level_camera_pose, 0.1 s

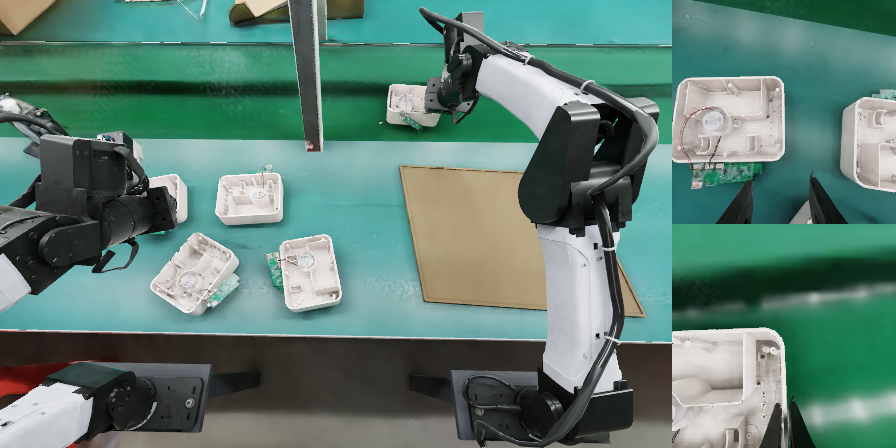R 245 521 559, 10 83 54, 99 -2 -15, 4. L -306 447 250, -13 78 61, 98 1 21, 36. Camera 552, -1 90 43, 100 1 0
R561630390510583554599498485004 L423612312487578561598501521036

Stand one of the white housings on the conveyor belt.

R562629391509582557599499486000 L423613312485578561597500523035
